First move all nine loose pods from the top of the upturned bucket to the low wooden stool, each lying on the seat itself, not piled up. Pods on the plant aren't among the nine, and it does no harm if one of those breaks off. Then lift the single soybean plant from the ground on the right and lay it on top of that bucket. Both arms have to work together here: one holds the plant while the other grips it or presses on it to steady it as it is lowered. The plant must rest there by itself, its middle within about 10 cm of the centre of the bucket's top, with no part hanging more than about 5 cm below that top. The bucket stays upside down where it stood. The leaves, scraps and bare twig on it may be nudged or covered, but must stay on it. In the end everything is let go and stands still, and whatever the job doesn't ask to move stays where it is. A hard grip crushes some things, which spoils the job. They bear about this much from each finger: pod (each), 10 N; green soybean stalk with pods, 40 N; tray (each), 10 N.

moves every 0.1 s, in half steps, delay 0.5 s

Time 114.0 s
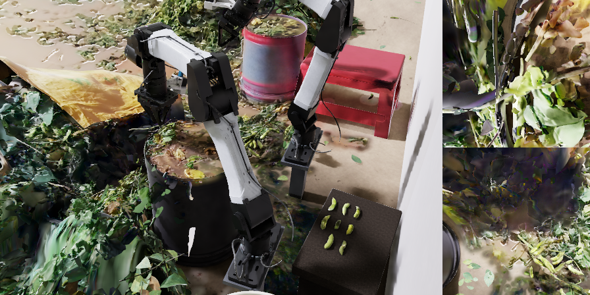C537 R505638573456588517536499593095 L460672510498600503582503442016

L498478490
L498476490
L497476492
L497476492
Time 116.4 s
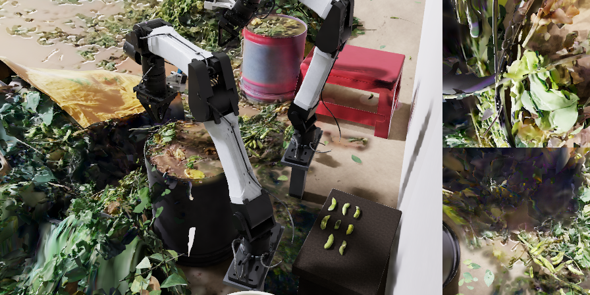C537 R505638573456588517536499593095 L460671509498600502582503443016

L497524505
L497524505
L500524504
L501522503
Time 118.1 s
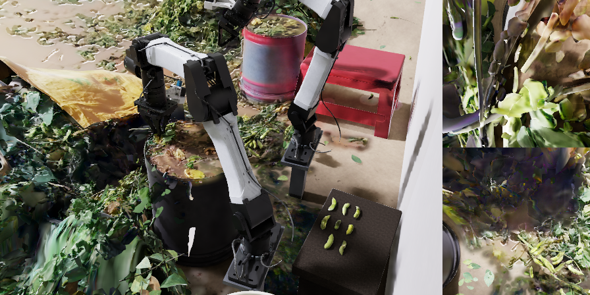C537 R505638573456588517536499593095 L460680508501600498583498445016

L501508503
L501508503
L501508503
L501508503
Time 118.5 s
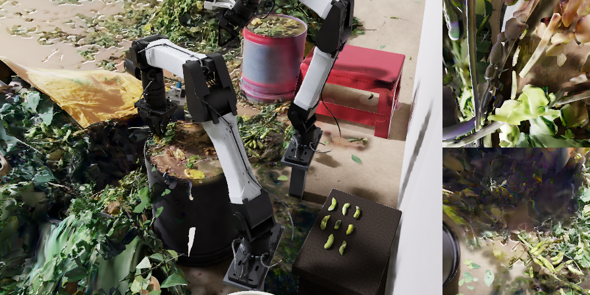C537 R505638573456588517536499593095 L460681508501600497583497445016

L499508502
L499508502
L501508503
L501508503
L501508503
L501508503
L501508503
L501508503
L499504502499502497493
L499502502499502497493
hold
L507500499
L505498494
L503496490
L499494484
L498492478
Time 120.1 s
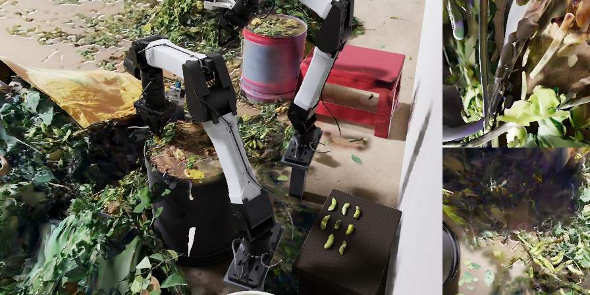C537 R505638573456588517536499593095 L459681509500600498583499445008

L495486475
L493480469
L493460469497500501500
L493442469500500504500
L492422471503500508500
L496408478509500514500
L499420481507500513500
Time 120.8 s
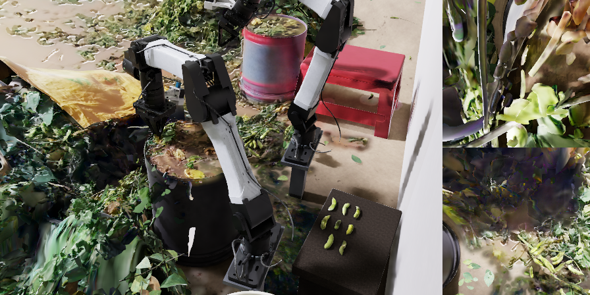C537 R505638573456588517536499593095 L459681509502600499583498444008

L502432479506500510500
L501438480506500510500
L500438482506500510500
L500438482506500510500
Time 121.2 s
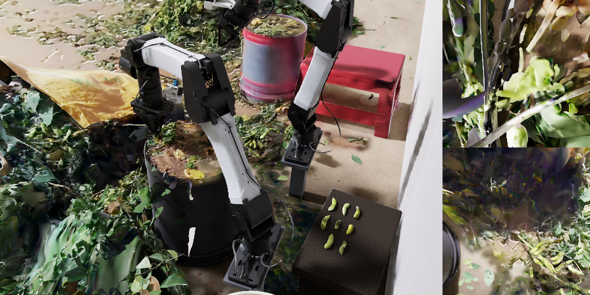C537 R505638573456588517536499593095 L458678507502600500583498444008

L500438482506500510500
L499444484506500510500
L499464488503502506500
L499488493
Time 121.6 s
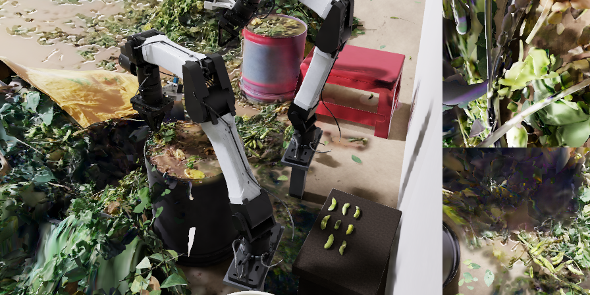C537 R505638573456588517536499593095 L458676507502600500583499444008

L498506499
L499510502
L498510504
L498510504
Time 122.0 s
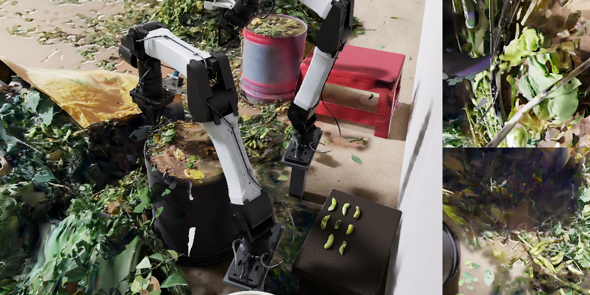C537 R505638573456588517536499593095 L458669506497600503583504445008

L498510504
L498510504
L498510504
L498510504
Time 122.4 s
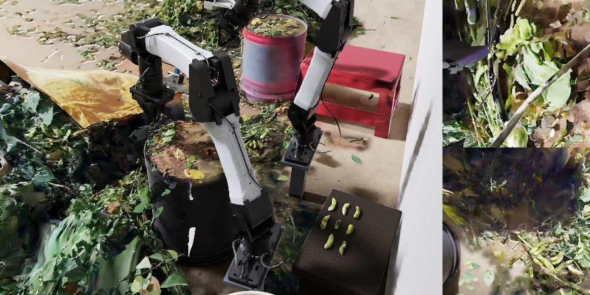C537 R505638573456588517536499593095 L458667505497600503583505444008

L498506504
L498504504
hold
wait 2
L499506506
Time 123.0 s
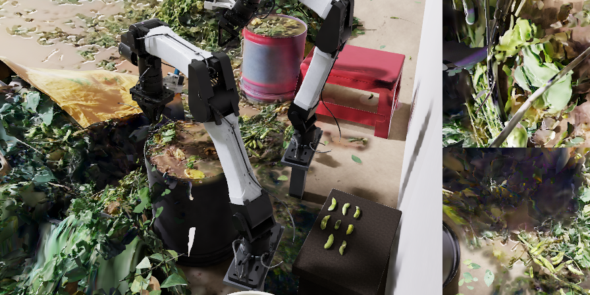C537 R505638573456588517536499593095 L458668505497600502583504444008

L499514511502498501500
L501524512498498499500
L506536510
L511542510490496497500
L511542508488496498500
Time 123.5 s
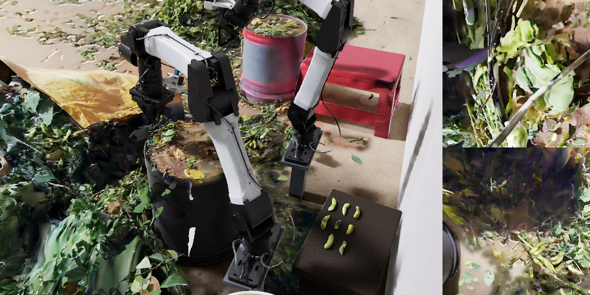C537 R505638573456588517536499593095 L458668505497600502583504444008

L512534511486496502500
L514530507483498502500
L512522504480496508500
L509516500479496509500
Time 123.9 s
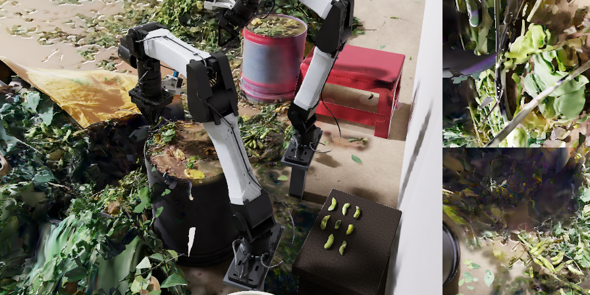C537 R505638573456588517536499593095 L457671506497600502583504444008

L506508501479496514500
L501500503480496517500
L503496499480496521500
L505496496480496521500
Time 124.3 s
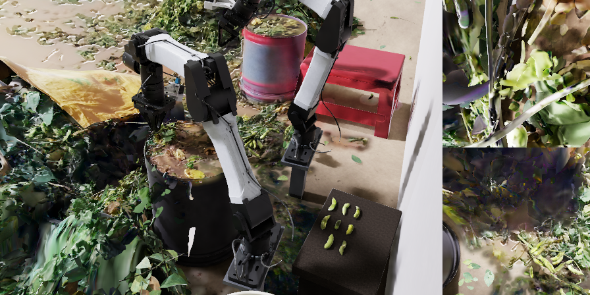C537 R505638573456588517536499593095 L458677507497600496583500444008

L507496495480496521500
L510498494480496521500
L508502497482496518500
L509502500485496515500
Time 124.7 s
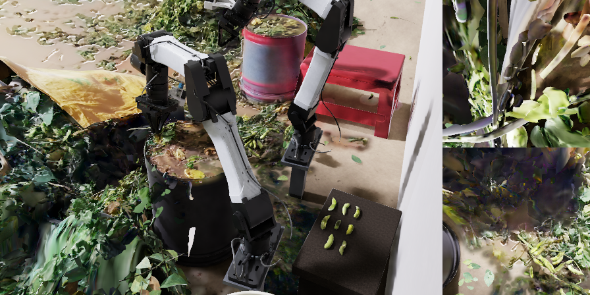C537 R505638573456588517536499593095 L458679509491599487583501444008

L508502497487498511500
L508500497491498509500
L507500495493498505500
L508500493494498503500
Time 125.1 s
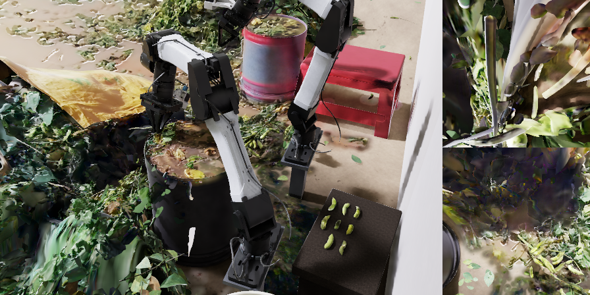C537 R505638573456588517536499593095 L458679510481596480583505444008

L504500488493498501500
L500502487493500501500
L499500479491500500500
L500500473492500498500
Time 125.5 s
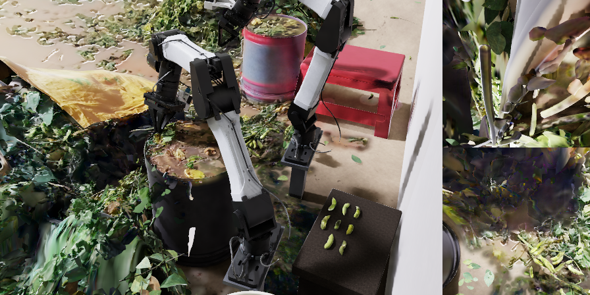C537 R505638573456588517536499593095 L459679510476594476582507444008

L499498472492500498500
L495496470492498498500
L495496470492498498500
L495498470492498498500
L496496473492496498500
L496496473492496498500
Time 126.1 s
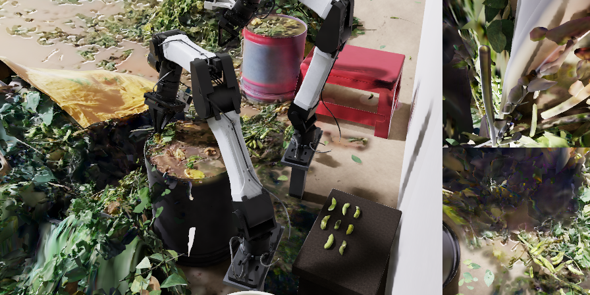C537 R505638573456588517536499593095 L459679510475594476582507443008

L496496473492496498500
L500496478492498498500
L505496482492500498500
L506498485494500499500
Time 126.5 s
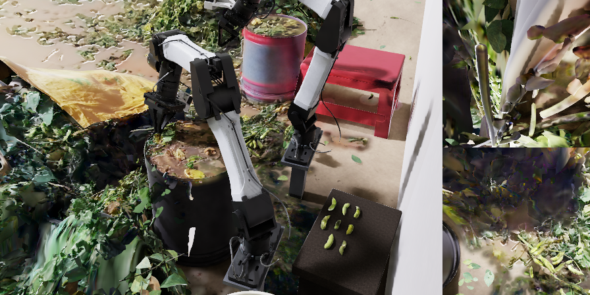C537 R505638573456588517536499593095 L459679510475594476582507443008

L504498488
L503498490
L503496495
L502496496
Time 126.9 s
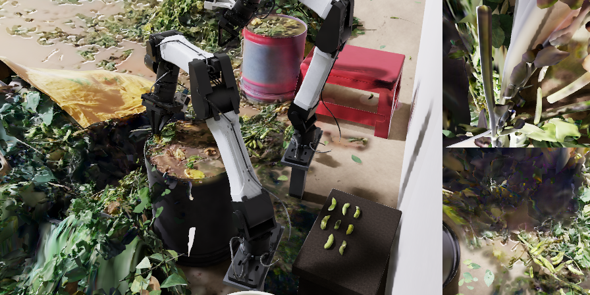C537 R505638573456588517536499593095 L458679508476594474583506444008

L502496496
L502496496
L502496496
L502494496
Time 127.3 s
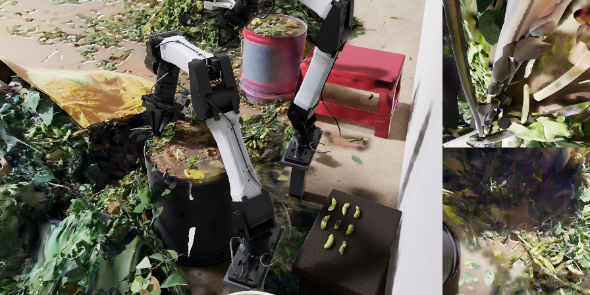C537 R505638573456588517536499593095 L458679507477593472583504444008

L501494498
L501494498
L501494498
L501494498
L505488498505502498500
L509482500510504494500
L510472498519506485500
L508466502527506478500
L503464499534504473500
L500464500538504470500
L503466504537504472500
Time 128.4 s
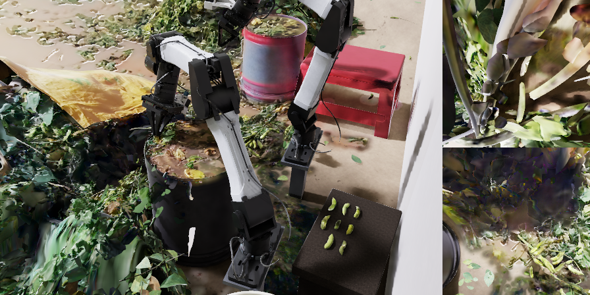C537 R505638573456588517536499593095 L458679506477593472583504444008

L504468509535506476500
L508476515528506481500
L506484519523506487500
L506490519516504490500
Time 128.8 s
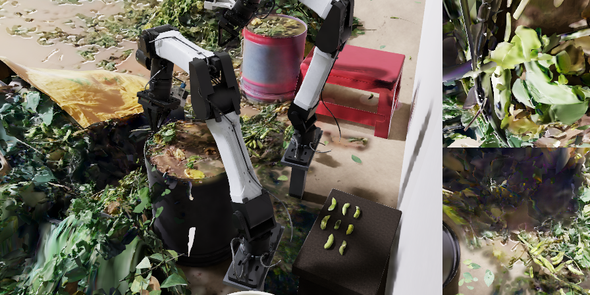C537 R505638573456588517536499593095 L457673503486598485583503445008

L507492517513504493500
L505492516509504496500
L503492515508504497500
L503492515508502497500
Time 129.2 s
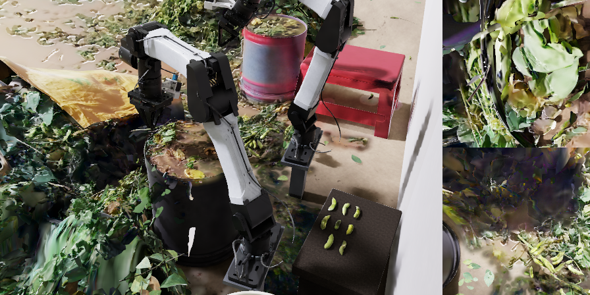C537 R505638573456588517536499593095 L456670502495600495584502446008

L504494513508502497500
L503494511505502498500
L503498508
L501498507
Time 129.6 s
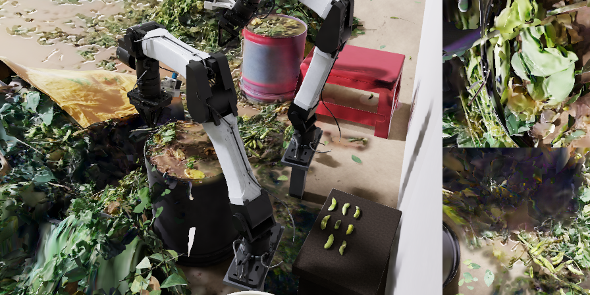C537 R505638573456588517536499593095 L457670502497600498583501445008

hold
hold
hold
hold
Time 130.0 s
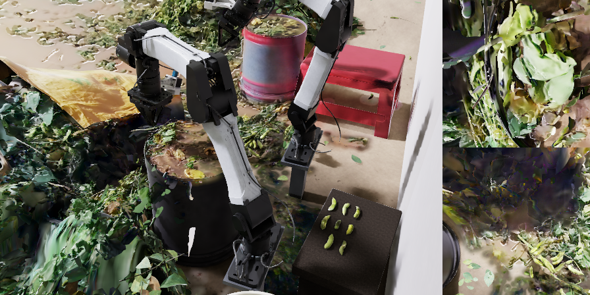C537 R505638573456588517536499593095 L457668504498600501583503444008

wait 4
L498504499
L495506502494496508500
L493508505487494516500
L500514518482494522500
L506518528477496526500
L510528537478498525500
L509534539479498523500
L503538529482498518500
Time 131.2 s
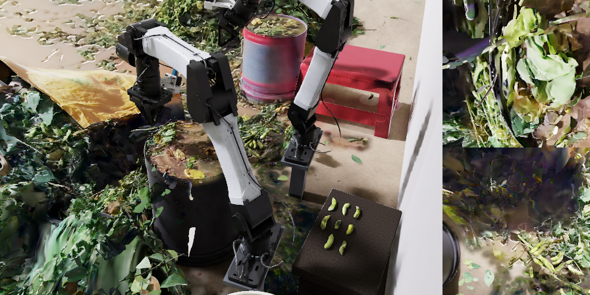C537 R505638573456588517536499593095 L457668504496600500583504444008

L498538521485498512500
L491534513488496510500
L486532510490496506500
L487526504493494505500
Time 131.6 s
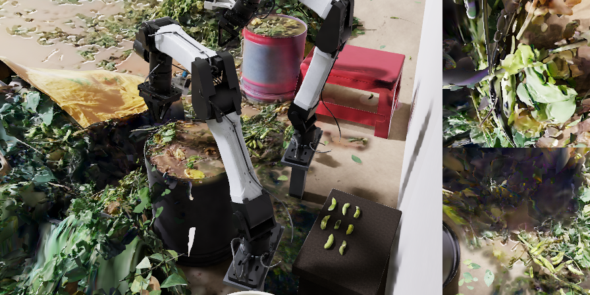C537 R505638573456588517536499593095 L461670509487599492581506441008

L490522502495496504500
L494516499496496503500
L494514499
L494514499
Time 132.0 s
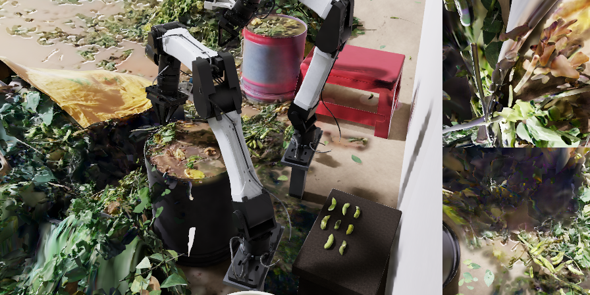C537 R505638573456588517536499593095 L462675512484598485580504440008

L494514499
L494514499495498504500
L494514499
L495512502
L495510504
L496506507
L498502508
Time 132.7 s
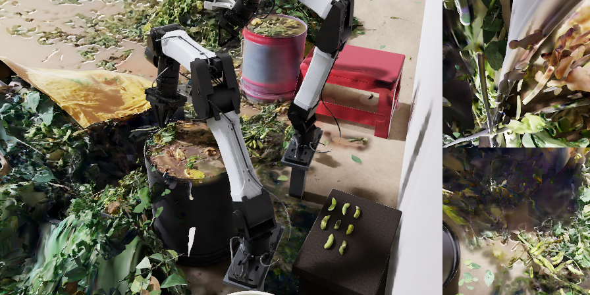C537 R505638573456588517536499593095 L462677512484597483581503441008

L498500508
L499500506
L498500504
hold
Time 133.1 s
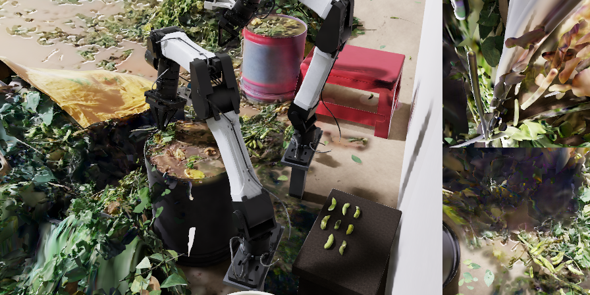C537 R505638573456588517536499593095 L461678511483597481581502441008

hold
hold
hold
L501492498502500501500
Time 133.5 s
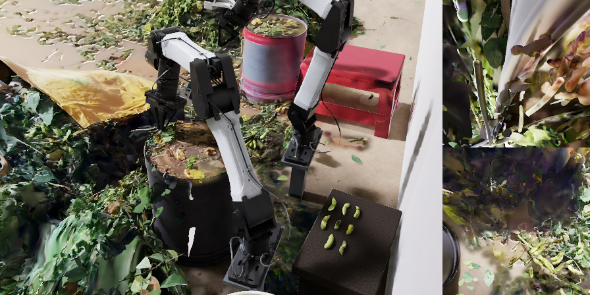C537 R505638573456588517536499593095 L461678512482597481581503441008

L501484498504500502500
L500484500
L500484500
L500484500
L500484500
L500484500
L500484500
L500484500
L500484500
L500484500
L500486500
L500488500
L500492500
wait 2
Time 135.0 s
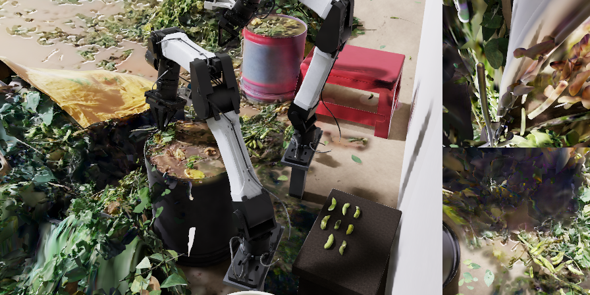C537 R505638573456588517536499593095 L461678512482597482581504441008

hold
hold
L501502498500500500493
L501502498500500500493
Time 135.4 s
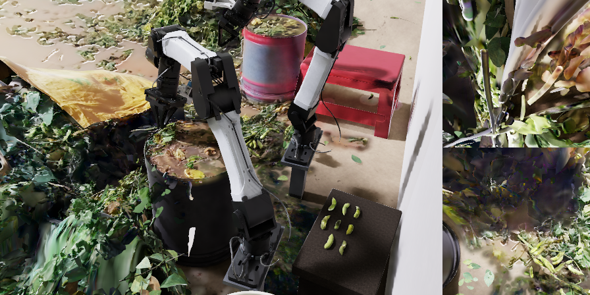C537 R505638573456588517536499593095 L461677512481597483581505441008

hold
hold
hold
L501504498
hold
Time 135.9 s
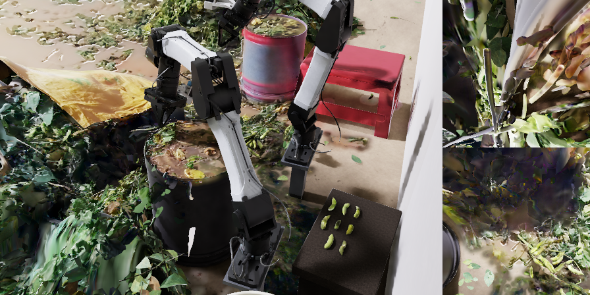C537 R505638573456588517536499593095 L461676512481597483581506441000

hold
hold
hold
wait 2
L499506502499500497500
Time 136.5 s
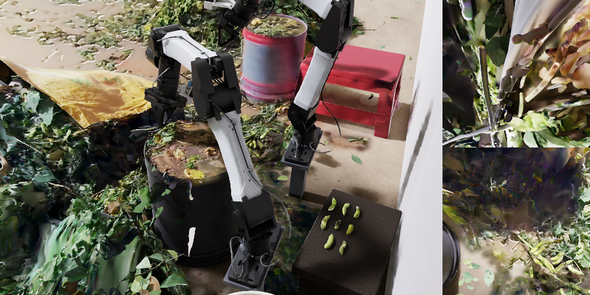C537 R505638573456588517536499593095 L461677512481597483581505441000

L499514502497500496500
L499518502495500497500
L499524502493500496500
L497526501493500496500
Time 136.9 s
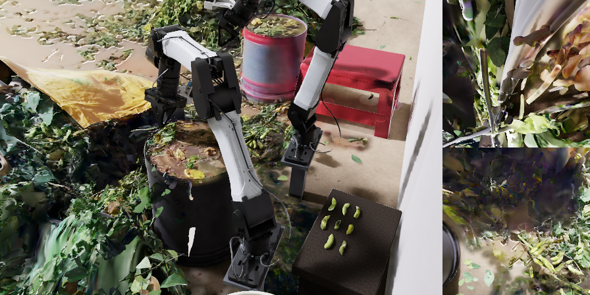C537 R505638573456588517536499593095 L461677512481597483581505441000

L499530502492500494500
L499530502492500494500
L499530502493500496500
L495528497493498496500
L492528494492494494500
L490528486494484495500
L491526479496474495500
L486526470496460495500
L485526465498450495500
L486522466500446496500
L491522461501444494500
L497518458501446494500
L502512454501448494500
L501504455501454494500
